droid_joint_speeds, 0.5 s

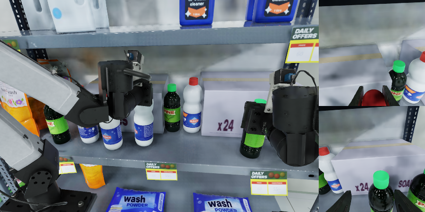R joints 73 34 6 15 74 15, 203 -202 192, 100 -3 -6, -3 -100 -5, 64. L joints -55 68 22 41 -50 -3, 284 123 220, 99 -9 -7, -9 -99 -4, 29. Camera -250 -13 410, 89 15 -43, 14 -99 -4

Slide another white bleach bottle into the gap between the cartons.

[-0.04, -0.13, -0.03, -0.06, -0.01, -0.02, 0.30, -0.25, 0.45, 0.33, 0.10, -0.16, -0.06, 1.00]
